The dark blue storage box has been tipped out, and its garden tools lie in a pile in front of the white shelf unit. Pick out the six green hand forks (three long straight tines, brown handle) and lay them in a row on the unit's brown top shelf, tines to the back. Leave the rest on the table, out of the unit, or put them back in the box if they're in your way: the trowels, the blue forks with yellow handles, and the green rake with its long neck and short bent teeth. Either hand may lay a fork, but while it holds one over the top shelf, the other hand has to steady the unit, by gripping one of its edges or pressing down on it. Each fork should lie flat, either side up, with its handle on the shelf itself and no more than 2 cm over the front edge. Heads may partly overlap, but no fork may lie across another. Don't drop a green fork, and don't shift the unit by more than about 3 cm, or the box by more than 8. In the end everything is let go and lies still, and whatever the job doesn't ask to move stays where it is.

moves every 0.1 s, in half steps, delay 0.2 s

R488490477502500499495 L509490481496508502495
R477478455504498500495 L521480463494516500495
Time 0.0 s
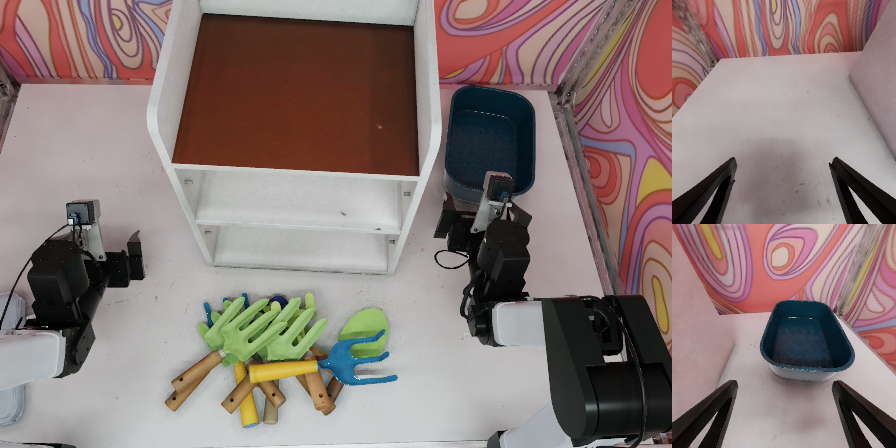C562 R571695362506530595600502493097 L418703346493546588600508504096

R468464433508498499490 L531470444490524502489
R466450429511498500492 L537468437488530503491
R468450429511500500500 L540482429482534503495
R482472451 L530506442480526504500
R483480449503504501492 L535514438476528504492
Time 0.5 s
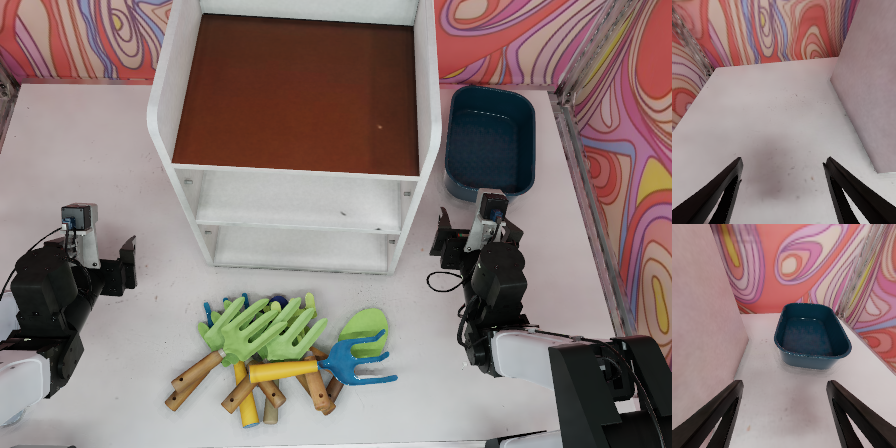C562 R565689352503527596600501497085 L421694340501546589599509494084

R481484443500504500492 L535514433474528504492
R470476428502502499500 L540498425476532505500
R483480449 L532494446484526504500
R483486453500508500491 L532494448484526504492
R477496449497508499491 L538492445482528503492
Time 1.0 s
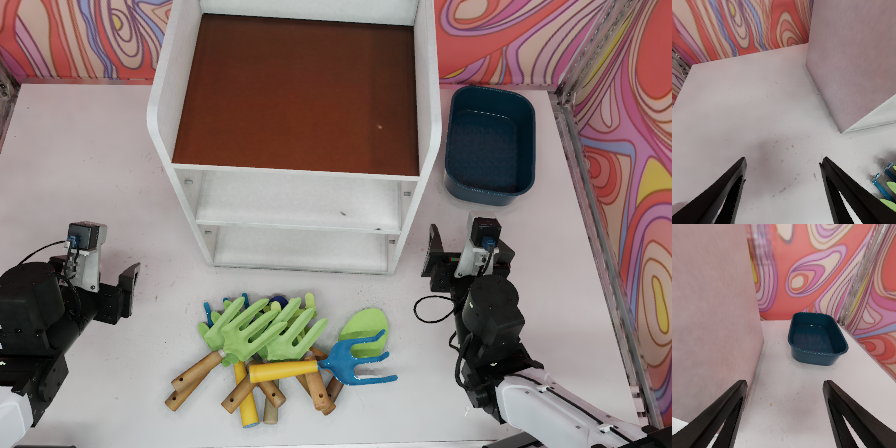C562 R557681341499519598600501500078 L427692329513554583597509478077

R461486438501506497495 L546480438484532502500
R481488454502508499500 L535478455490526502500
R485490463501512497490 L536488451488526503492
R475492465501514497490 L539496443483528505492
R454480456506512498494 L546490433483532505500
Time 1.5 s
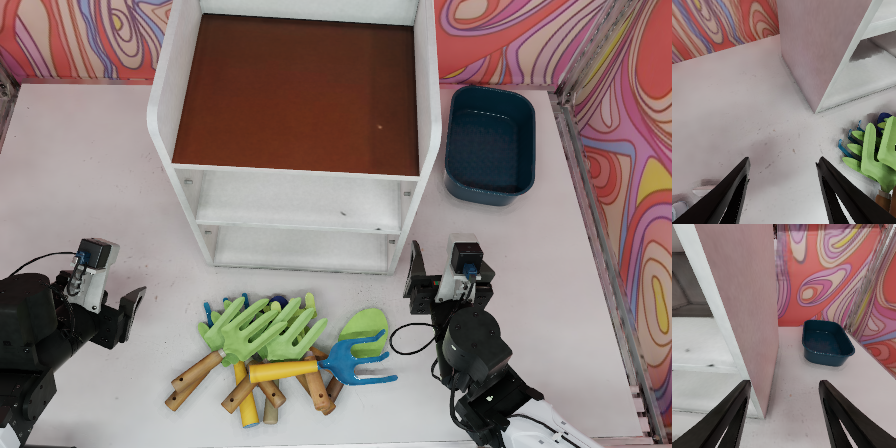C562 R548675331497515599600501503068 L433690320524560576593509464068

R473476470507512501500 L534484451490524502500
R476462479512516502489 L533488449488524503493
R469452483515518505489 L537496443486524504493
R444442474518512506494 L549490434484530504500
R461448484516512506500 L534488451490522502500
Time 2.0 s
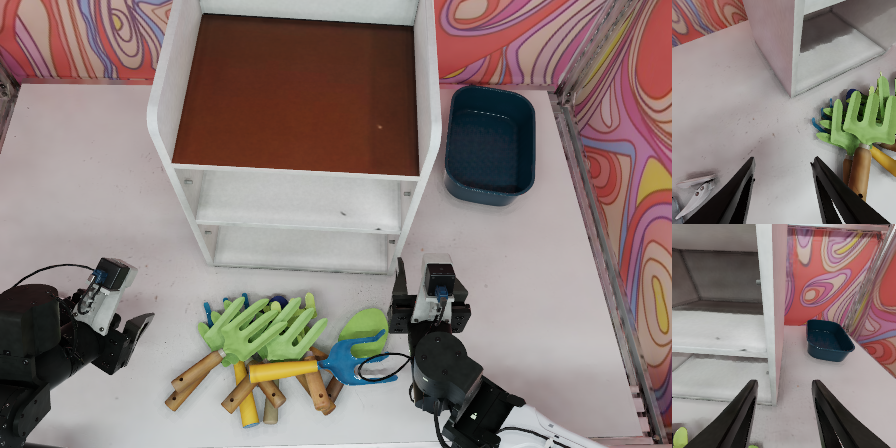C562 R539674324498513599600497503053 L439690310533568566586507449058

R493460494512514508500 L531490448489520505493
R512466502508514510500 L531494444487520505493
R510474502507510506500 L538492439487524505500
R505478502504506505500 L522490459490514502500
R503478503504504505500 L515490468490508502492
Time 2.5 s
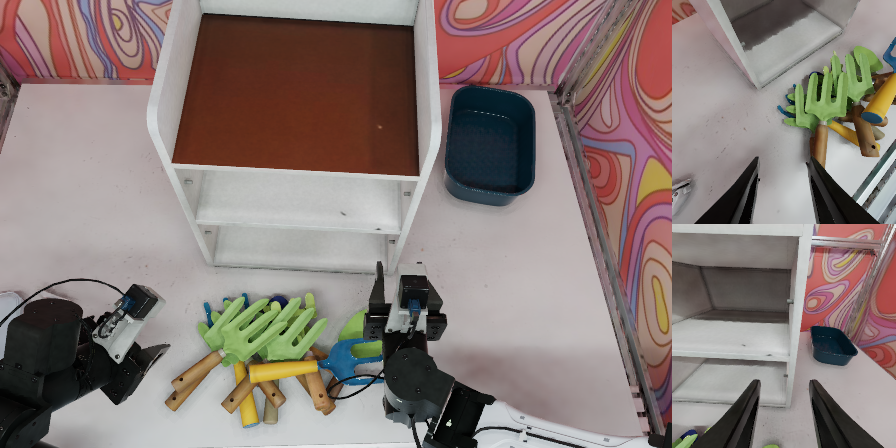C562 R532671321500508600600497501050 L448690299543573553574505433050

R501482502 L512490471492506501492
R500488500 L516490472494506502500
R500494500 L513490475494506502500
L509488481
L507484486497500499500
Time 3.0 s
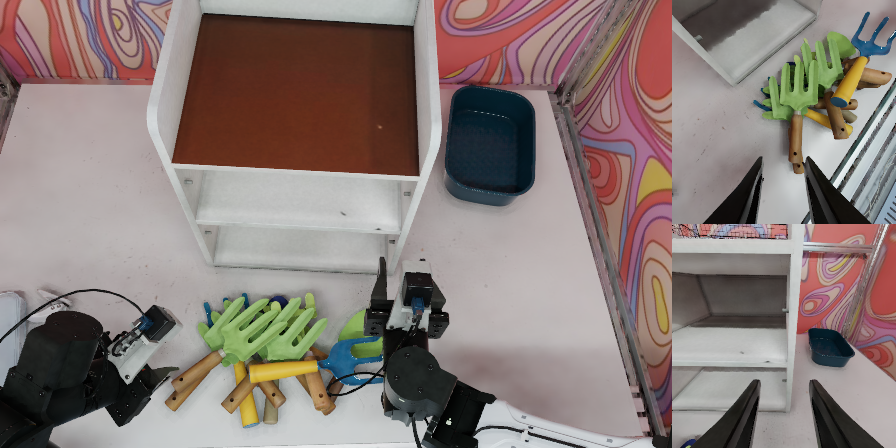C562 R533668321502506600600500498050 L453690291546577544566502425042

L508486488497500499500
L508484488497502499500
L509484490
L506486493497500499500
L503488497
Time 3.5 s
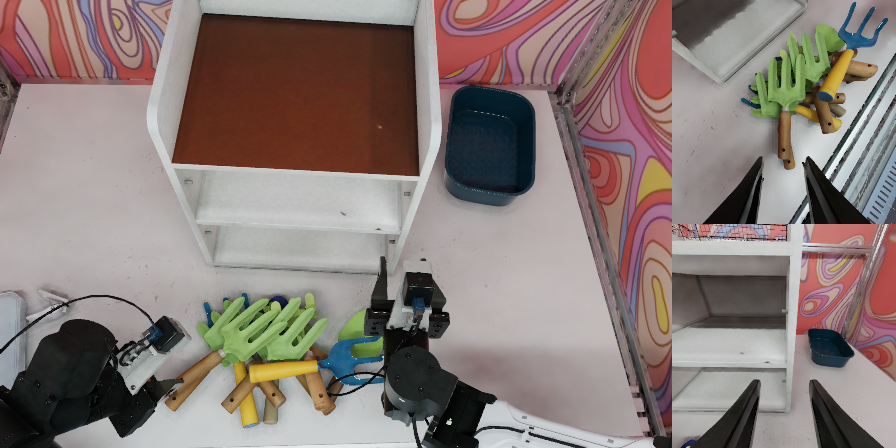C562 R533668321502506600600500498050 L455690288547579540563501422042

L500488500
L501486502
L499486503
L500486504
L499490503
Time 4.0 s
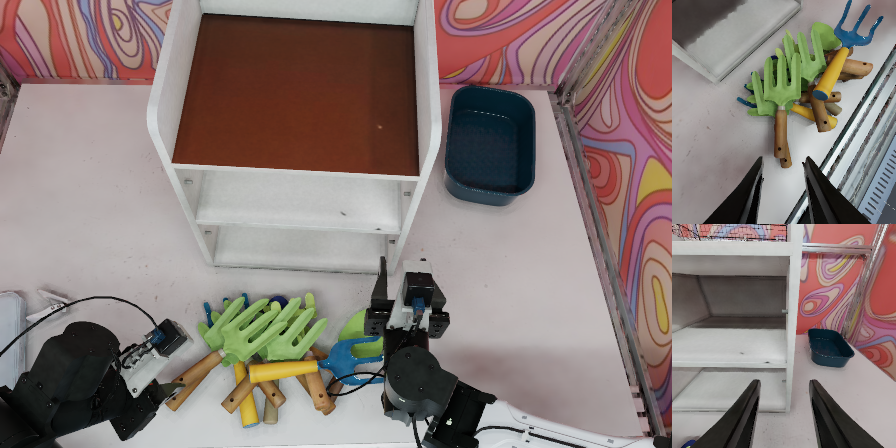C562 R533668321502506600600500498050 L456690287547579538562500422042

L500496500
hold
hold
R504498520500500500495 L503508507497500493500
R511496541500502500495 L509520511492502486500
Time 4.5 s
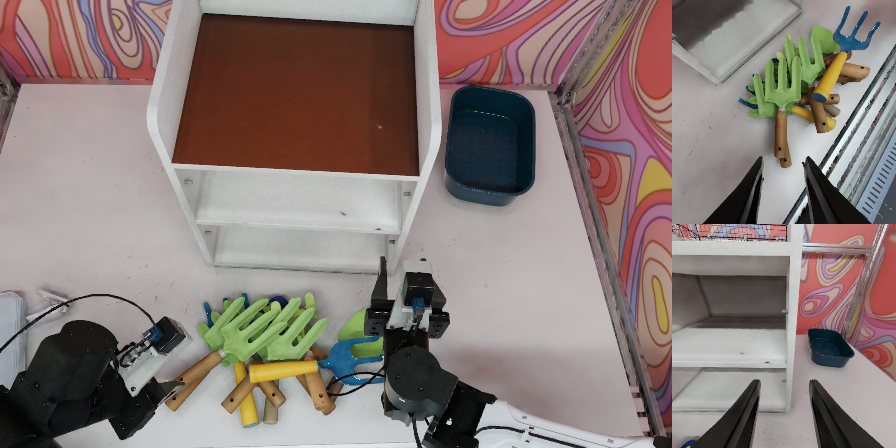C562 R533668321502506600600500498050 L456689287548579539563500422042

R514492566500502500492 L516534517484506476500
R509492579500498500493 L526550515481512469500
R499492561503492501495 L529542507484516472500
R491492558503490503493 L539548505492520471500
R488494559503490503494 L543554510496520469500
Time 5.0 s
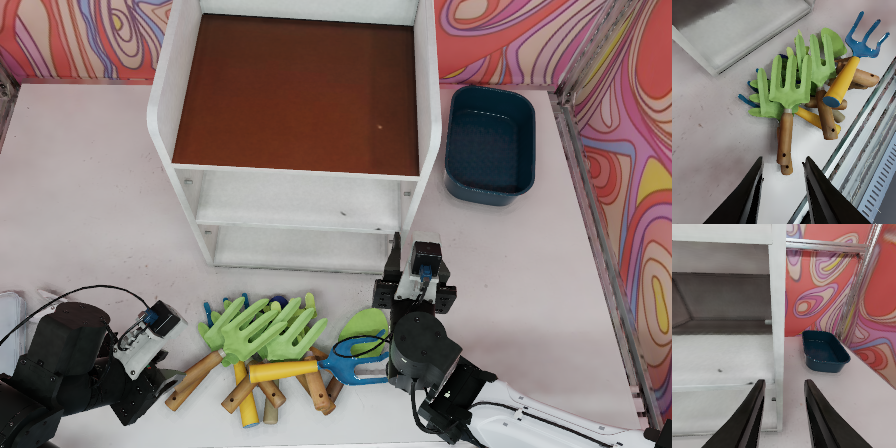C562 R537667332508507599600499493040 L455694290552579533567487427042

R485492547503490503500 L539562510498514475500
R489494526503492503500 L535554511503512481500
R490494506503492503500 L533534512511510485500
R492496501503496503500 L530522516514508488500
R494496500503498503495 L523514508509506490495
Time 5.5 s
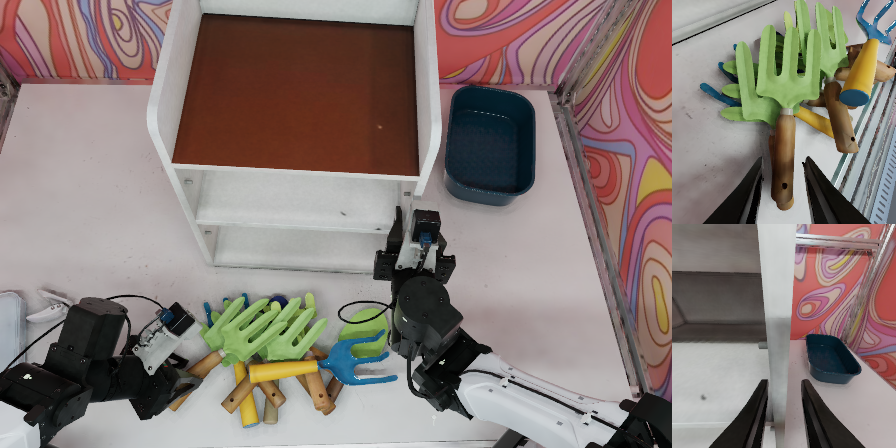C562 R537667340504507600600499496034 L459707291561576523562473426042

R496496502503498503495 L516508502505504491495
R499498503503500501492 L510504498504502494492
R498502501500500500492 L508506492502504495492
R500504500500500500492 L504510490500504496492
R502502499500500500492 L502510488498504496492
